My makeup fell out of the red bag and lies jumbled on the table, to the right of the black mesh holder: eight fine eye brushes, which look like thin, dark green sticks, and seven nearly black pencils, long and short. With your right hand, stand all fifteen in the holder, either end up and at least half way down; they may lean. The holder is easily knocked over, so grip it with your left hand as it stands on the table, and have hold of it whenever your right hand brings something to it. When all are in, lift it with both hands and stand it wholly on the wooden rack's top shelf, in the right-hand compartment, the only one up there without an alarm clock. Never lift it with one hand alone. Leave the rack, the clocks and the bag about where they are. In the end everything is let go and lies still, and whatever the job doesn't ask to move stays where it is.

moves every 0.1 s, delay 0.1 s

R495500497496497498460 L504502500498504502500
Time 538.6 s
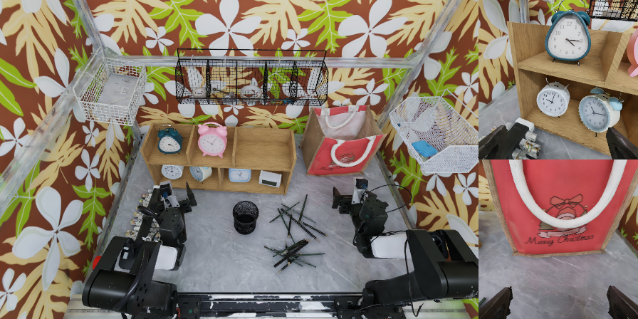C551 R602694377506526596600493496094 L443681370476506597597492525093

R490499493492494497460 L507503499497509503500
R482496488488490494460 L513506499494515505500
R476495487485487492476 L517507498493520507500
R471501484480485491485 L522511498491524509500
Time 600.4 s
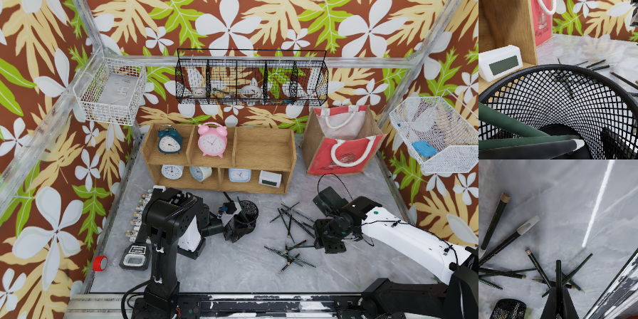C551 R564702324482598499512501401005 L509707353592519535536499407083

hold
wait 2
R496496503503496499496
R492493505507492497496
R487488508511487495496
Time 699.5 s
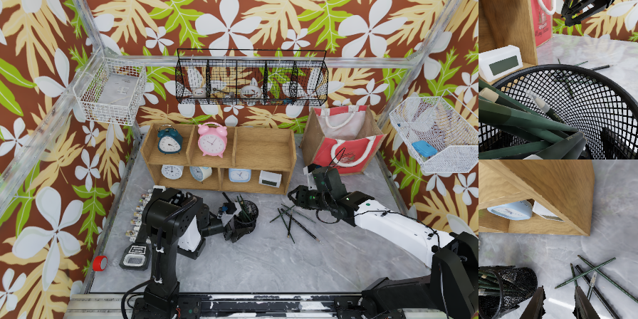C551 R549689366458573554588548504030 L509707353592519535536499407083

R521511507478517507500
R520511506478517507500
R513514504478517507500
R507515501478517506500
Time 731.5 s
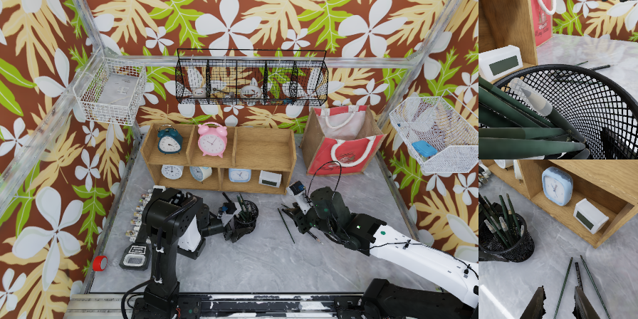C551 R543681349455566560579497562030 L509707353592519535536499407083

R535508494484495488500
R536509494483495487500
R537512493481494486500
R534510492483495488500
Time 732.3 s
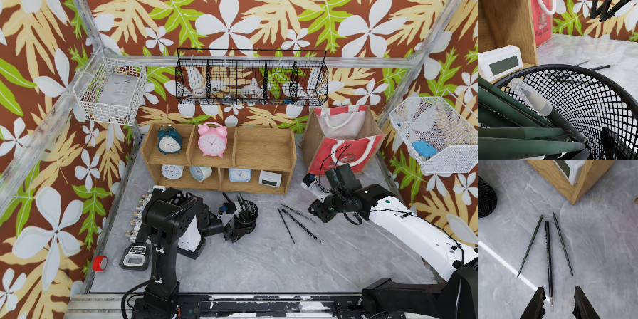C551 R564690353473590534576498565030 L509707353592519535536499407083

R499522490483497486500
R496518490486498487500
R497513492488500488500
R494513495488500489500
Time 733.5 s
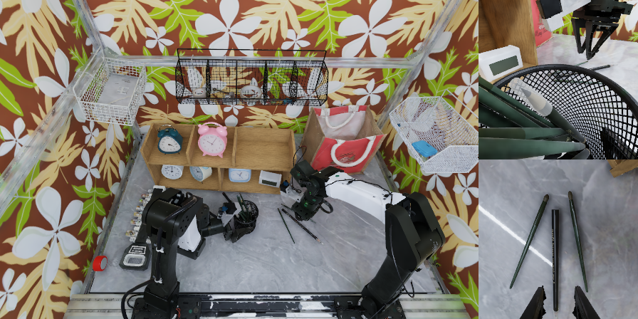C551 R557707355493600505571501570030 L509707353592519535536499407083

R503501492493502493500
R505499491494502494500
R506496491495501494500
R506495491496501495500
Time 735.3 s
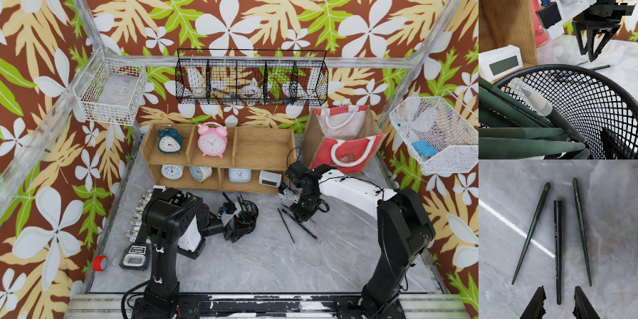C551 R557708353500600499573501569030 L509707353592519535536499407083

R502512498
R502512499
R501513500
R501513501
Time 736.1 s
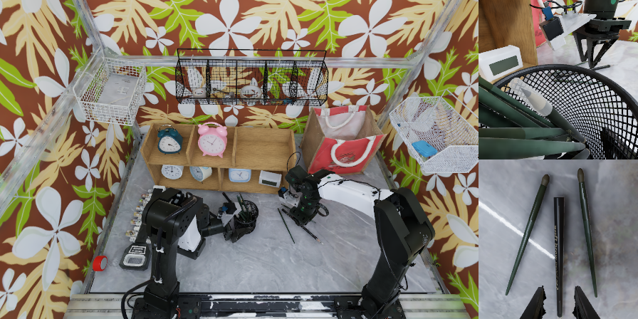C551 R558713352500600499573501569030 L509707353592519535536499407083

R501516500
R501516500
R501515500
R502515499
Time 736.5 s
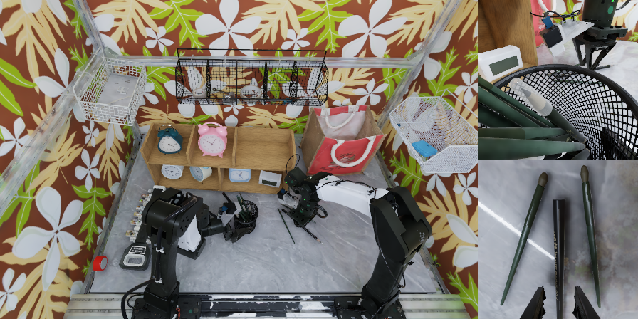C551 R557716352500600499573501569030 L509707353592519535536499407083

R502515499
R502515499
R501515500
R501516500
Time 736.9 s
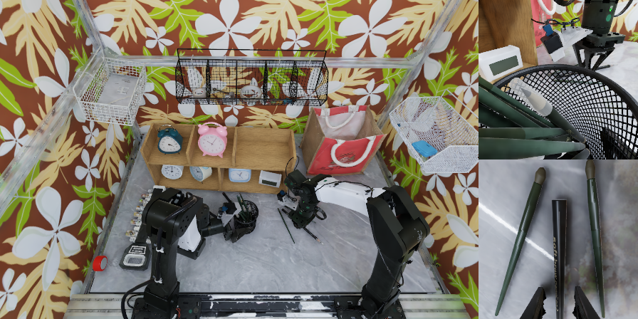C551 R557718352500600499573501569030 L509707353592519535536499407083

R500500500500500500500
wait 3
R500501501500500500481
R500501501500500500481
R499501501500500500488
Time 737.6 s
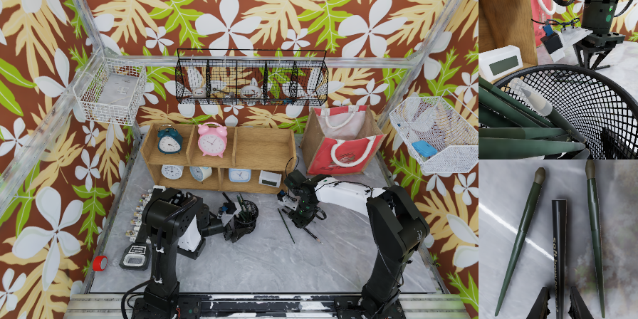C551 R557718352500600500573501569017 L509707353592519535536499407083

hold
hold
hold
R499501501500500500491
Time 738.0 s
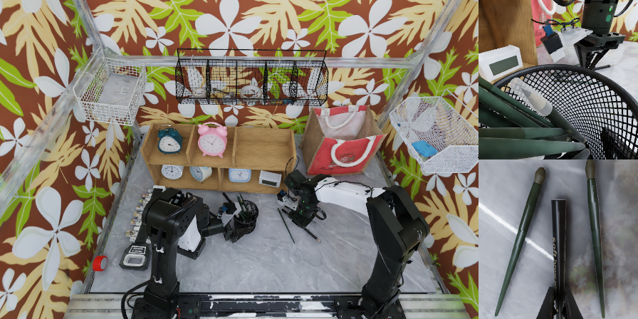C551 R557718352500600500573501569010 L509707353592519535536499407083

R500500501500500500491
R500489500500500500494
R500478500500500500494
R500466500500500500494
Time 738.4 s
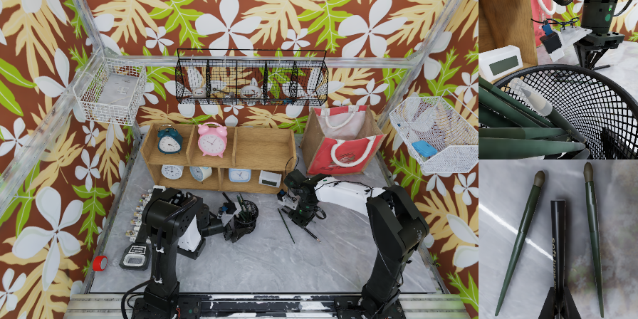C551 R557718353500600500573500569007 L509707353592519535536499407083

R501457498
R503456495
R504458493
R505471491
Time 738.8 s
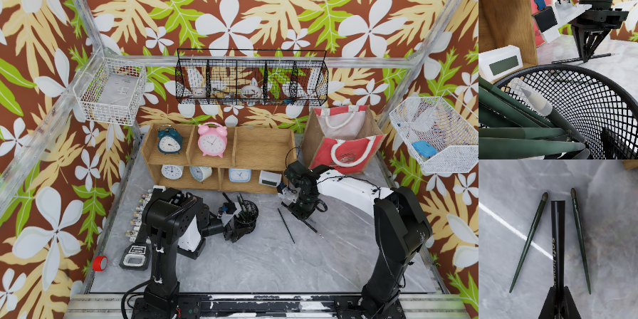C551 R556708355499600500573500569007 L509707353592519535536499407083

R505483491
R504490492
R503490495
R502490496
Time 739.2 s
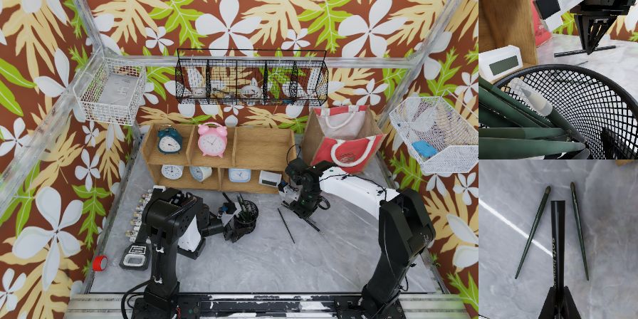C551 R557705353500600499573501569007 L509707353592519535536499407083

R502490497
R501491498
R500494499
R500498500
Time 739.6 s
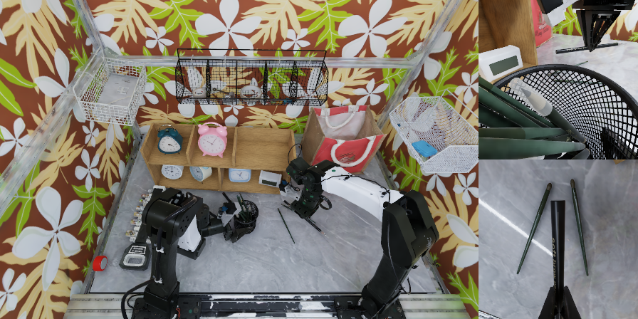C551 R557702353500600499573500569007 L509707353592519535536499407083

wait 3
R494492501504500504494
R487484501508500508494
R478472502514500513494
R472467502517500516494
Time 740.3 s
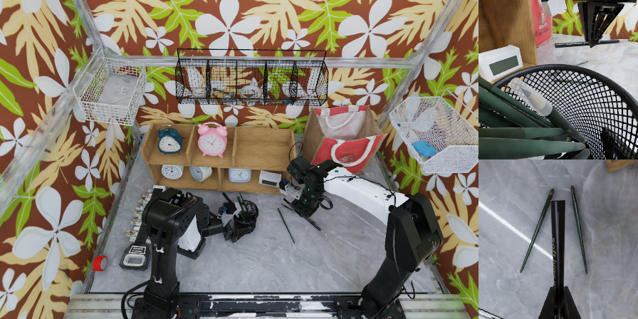C551 R556699353497600505572499569007 L509707353592519535536499407083

R468466502517500518494
R465467504517501519494
R464467506517501520494
R463466506518501521494
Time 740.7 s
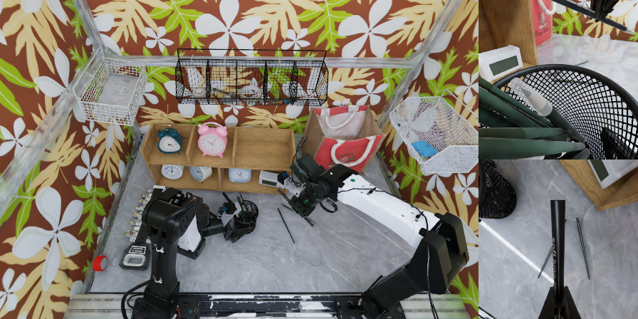C551 R547686352481595523572497569007 L509707353592519535536499407083

R463464507519501522494
R462462509520501522494
R462460511521501522494
R462458512521501522494
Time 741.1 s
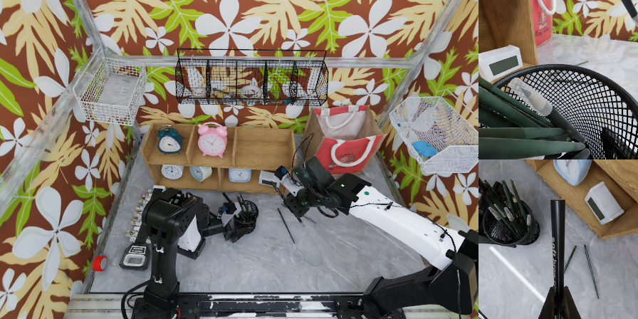C551 R537675352463584539571499570007 L509707353592519535536499407083

R463457513522502522494
R463455514523503522494
R462457515523503522494
R460458515523503522494
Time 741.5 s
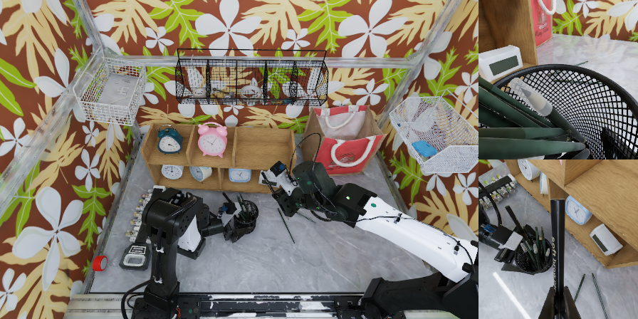C551 R526664352448567553571499571007 L509707353592519535536499407083

R457469517522503521494
R453478517521503521494
R462487517516504517494
R463502517514504515494
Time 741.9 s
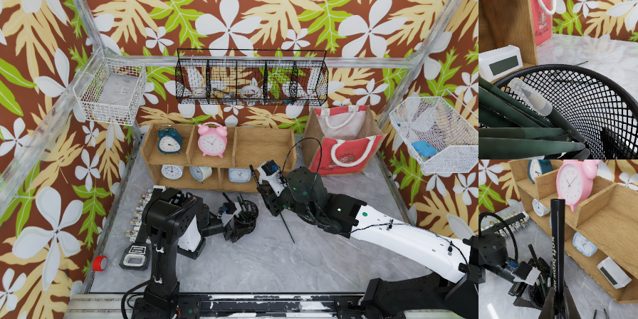C551 R514657353438548562570498571007 L509707353592519535536499407083

R465509516513504514494
R473507513511503512494
R482515509509503510494
R491518507508503510494
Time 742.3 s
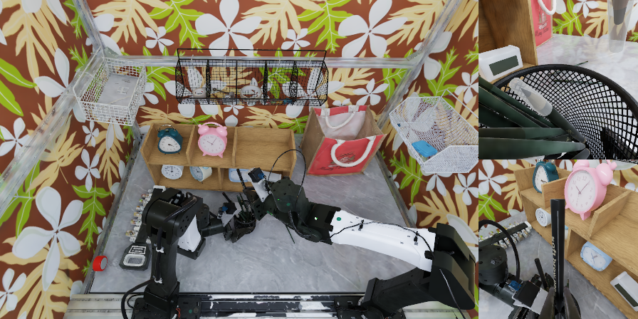C551 R505663355436539566571497570007 L509707353592519535536499407083

R494514506506502508494
R496523504505502506494
R498525503505502507494
R499523502504501506494
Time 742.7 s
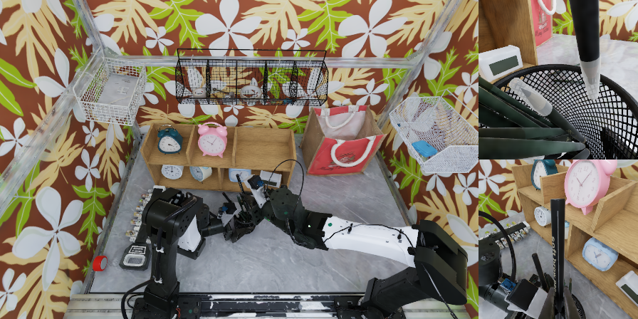C551 R504671355435535568572498570007 L509707353592519535536499407083

R499529501503501505494
R499527501504501506494
R500527501504501506494
R500526500504501506494
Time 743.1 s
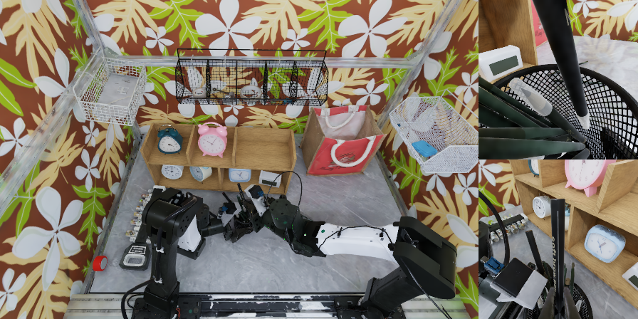C551 R505683354436535568572497570007 L509707353592519535536499407083

R498510502504501506494
R498500502504501506494
R498495503504501506514
R499496503503501505514
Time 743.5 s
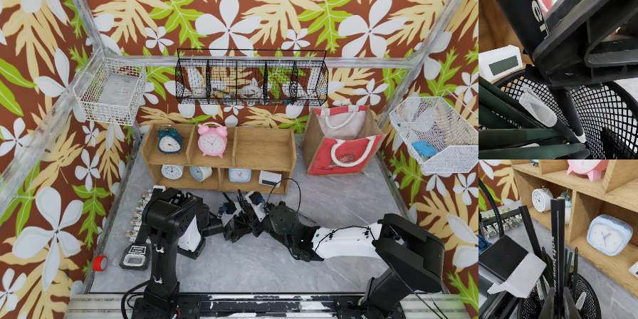C551 R505688354435534568572498570008 L509707353592519535536499407083

R500499502503501504511
R500501502502501503500
R501502502
hold
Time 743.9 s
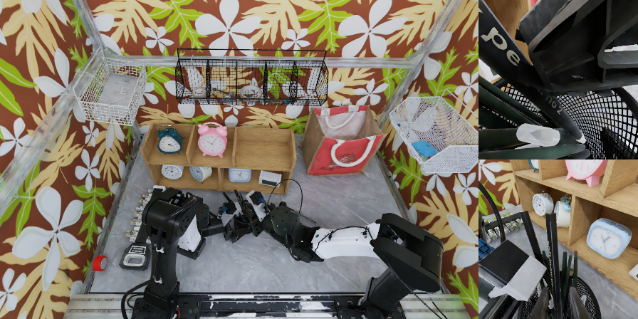C551 R505687354434531569572498569020 L509707353592519535536499407083

R506490495500501501500
R511481489499501499500
R519469480497500497500
R525458474497500497500
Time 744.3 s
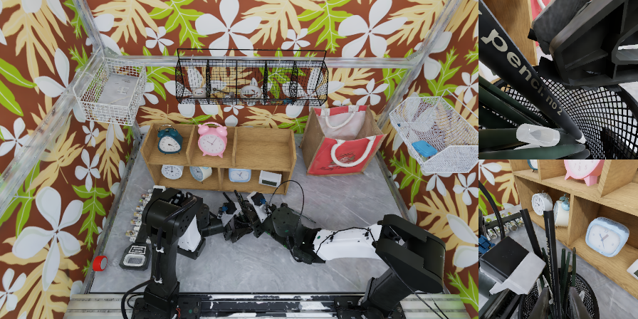C551 R506685353435531569572499569020 L509707353592519535536499407083

R532464474494500494511
R536478476491500489511
R542502487486499483506
R546514496483499480500
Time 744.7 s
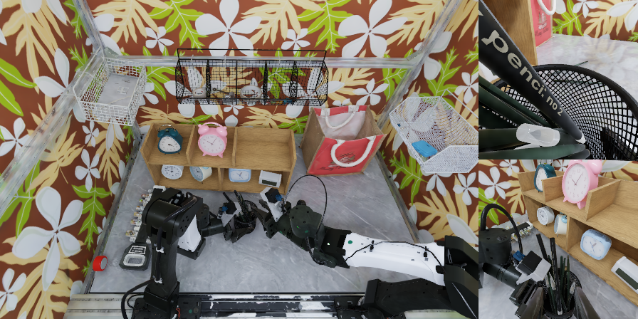C551 R515670346434531569572500569030 L509707353592519535536499407083

R536515500486499484500
R535519500485497484500
R534519500485494484500
R533514502486494486500
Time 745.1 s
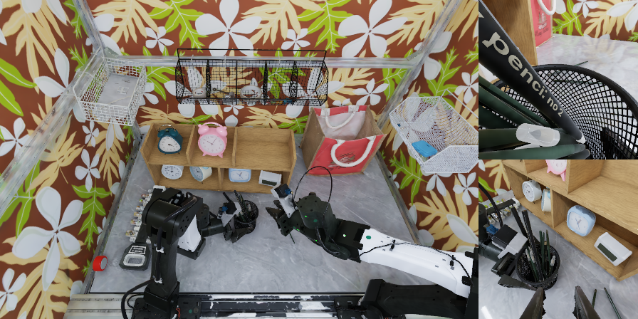C551 R527675348443550565574498567030 L509707353592519535536499407083

R535511503486494487500
R535511500485492487500
R532510498486491488500
R534513499485491487500
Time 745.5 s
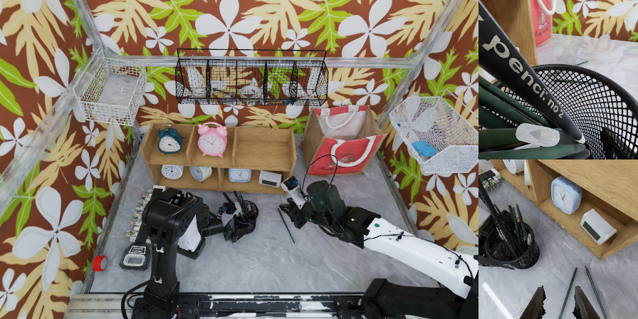C551 R539679353451565558575498566030 L509707353592519535536499407083

R534518498483491485500
R531517497484491486500
R529519497483491486500
R526522496481491485500
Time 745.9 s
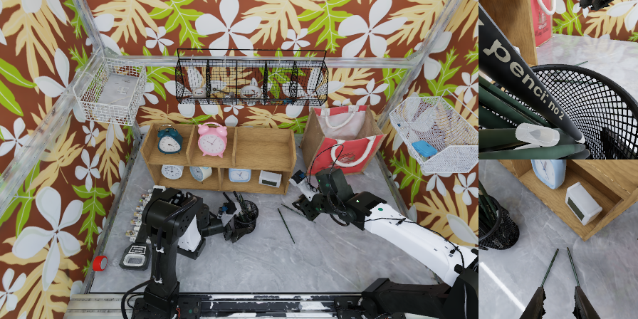C551 R550684357460578548574497568030 L509707353592519535536499407083

R512530496479492484500
R497535493479492484500
R494525489484493488500
R490521488487495490500
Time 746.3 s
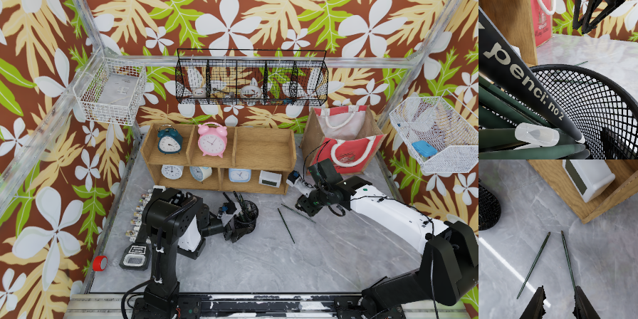C551 R553695359471591531570499571030 L509707353592519535536499407083

R490514491490497491500
R487515494491497491500
R490515494491499492500
R496509493492500494500
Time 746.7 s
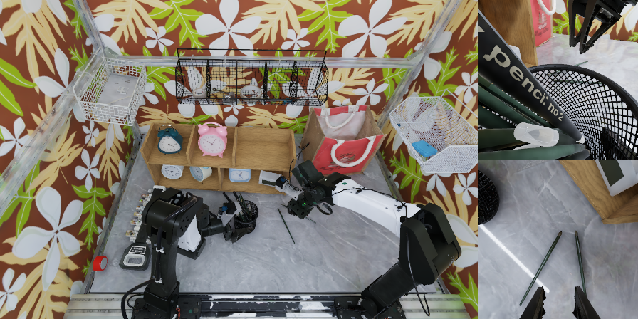C551 R548702358478595522567499575030 L509707353592519535536499407083

R498505494493501495500
R497503494493500495500
R497504493493500495500
R498505492493500495500
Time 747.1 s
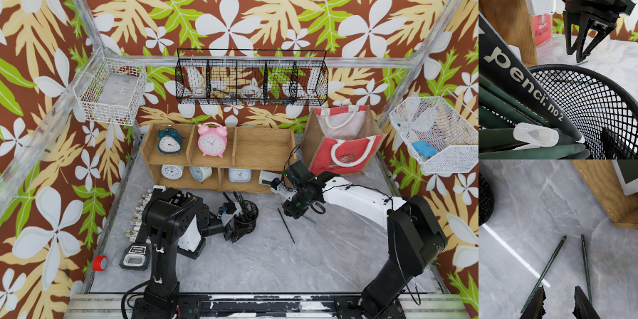C551 R546705359481597518567499574030 L509707353592519535536499407083

R499505491493500496500
R499504492493500496500
R498503493493499496500
R499501493494499496500
